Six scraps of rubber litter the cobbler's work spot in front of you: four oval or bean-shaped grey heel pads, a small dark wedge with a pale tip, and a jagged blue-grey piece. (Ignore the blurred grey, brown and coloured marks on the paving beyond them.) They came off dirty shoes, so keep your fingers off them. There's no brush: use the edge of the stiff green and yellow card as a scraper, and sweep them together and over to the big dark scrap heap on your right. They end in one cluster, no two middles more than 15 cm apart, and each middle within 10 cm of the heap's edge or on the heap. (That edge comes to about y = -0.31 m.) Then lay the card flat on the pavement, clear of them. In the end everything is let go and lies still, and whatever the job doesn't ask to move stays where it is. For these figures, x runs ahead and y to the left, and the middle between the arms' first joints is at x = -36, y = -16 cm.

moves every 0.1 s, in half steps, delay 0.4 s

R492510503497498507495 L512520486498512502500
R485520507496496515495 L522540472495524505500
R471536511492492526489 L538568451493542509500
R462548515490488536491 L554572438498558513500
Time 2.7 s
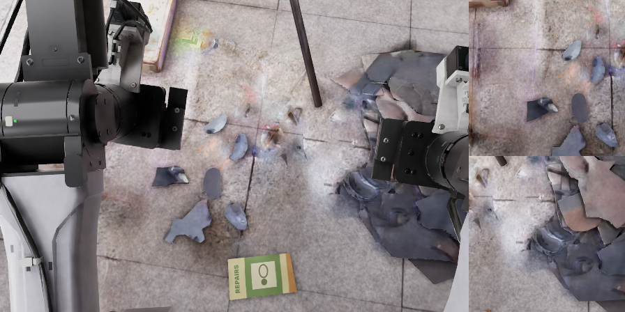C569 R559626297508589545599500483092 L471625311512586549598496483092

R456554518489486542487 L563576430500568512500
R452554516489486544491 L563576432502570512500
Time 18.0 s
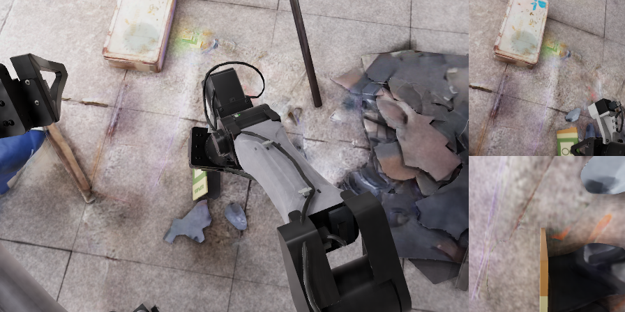C569 R488690320461590518592539503003 L444606312521563575595468500084

R637532470489514473498
R637532468489510471498
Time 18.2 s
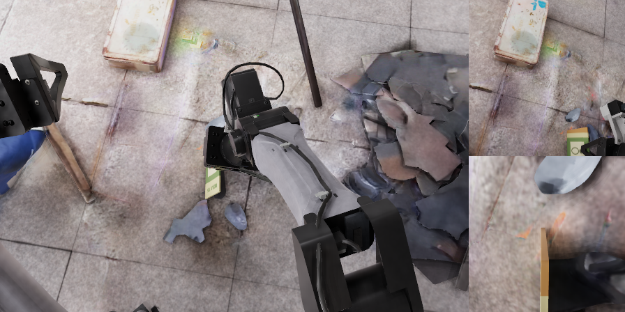C569 R495690320462590520592539499003 L444606312521563575595468500084

R634530465489504471498
R635530460487502472498
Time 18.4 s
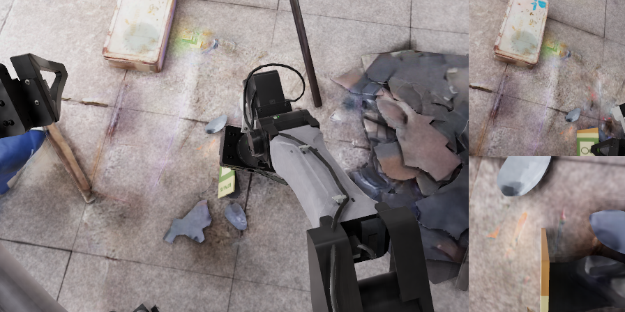C569 R501690320463590522592539495003 L444606312521563575595468500084

R635532458487498472498
R631532457485496472498
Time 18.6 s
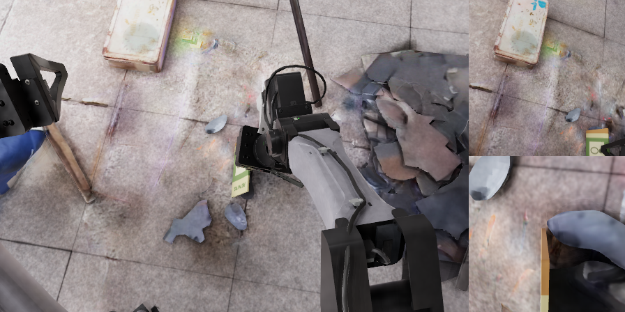C569 R508690320463590524592539493003 L444606312521563575595468500084

R629530457485494472498
R627530458485492472498
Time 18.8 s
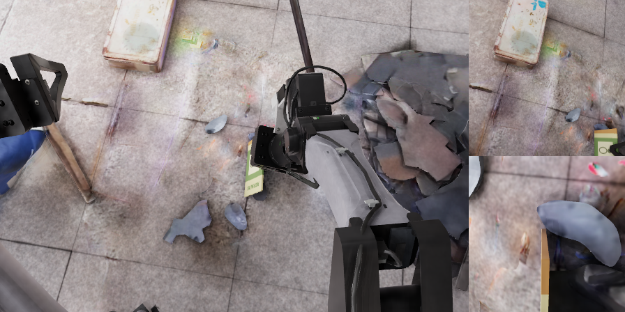C569 R515690320464590525592539493003 L444606312521563575595468500084

R621530461483494472498
R614530464483494472498
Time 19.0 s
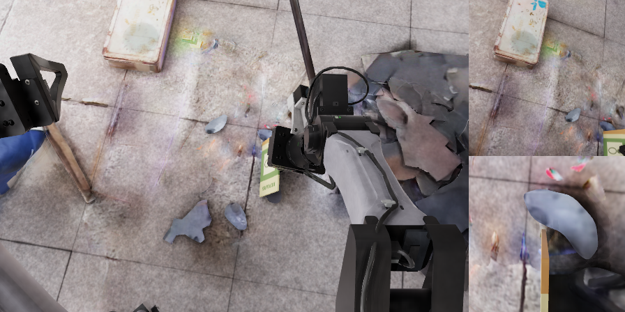C569 R522690320464590525592539493003 L444606312521563575595468500084

R592526468483496474498
R574524471484498476498
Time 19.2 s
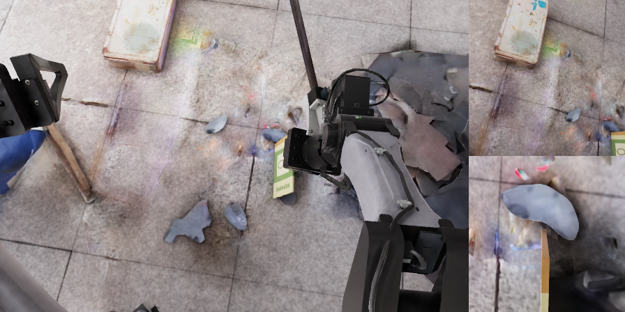C569 R528690319463589526592539495003 L444606312521563575595469500084

R538504473488500478498
R508484476490504479498
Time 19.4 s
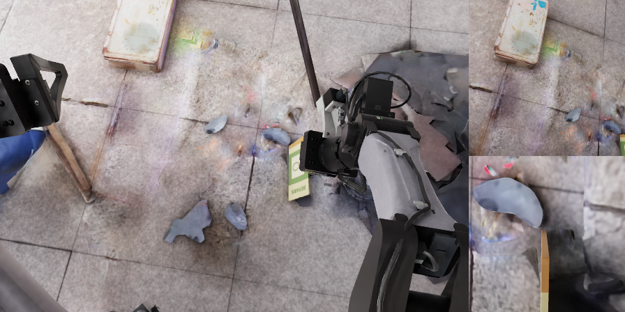C569 R535690318465590526593538496003 L444606312521563575595469500084

R488440478491504483498
R474398478492506487498
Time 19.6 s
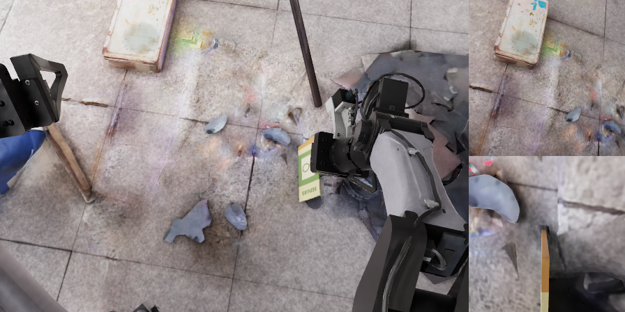C569 R539690318465590525593537497003 L444606312521563575595469500084

R480404487495508493498
R491426497499510496498
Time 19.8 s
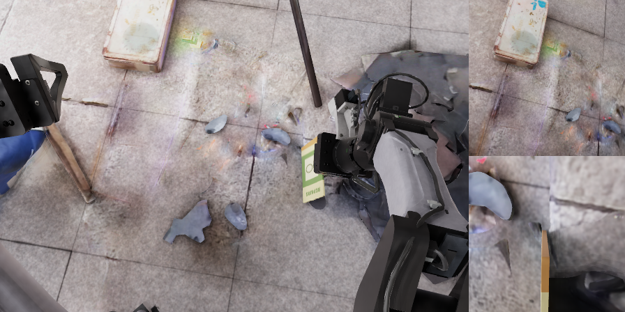C569 R540690317466591525594535498003 L444606312521563575595469500084

R502466489496512499498
R504484489494510499498
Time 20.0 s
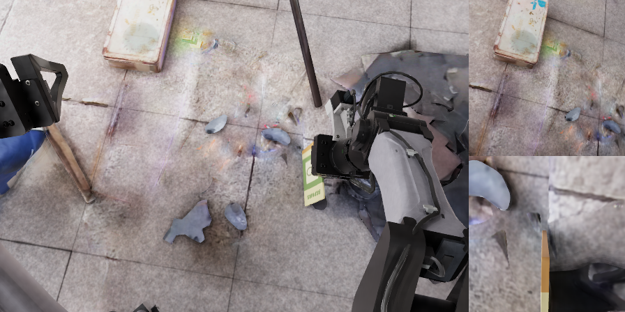C569 R538688315471593521595530499003 L444606312521563575595468500084

R503482495498510500498
R504482499500508500498
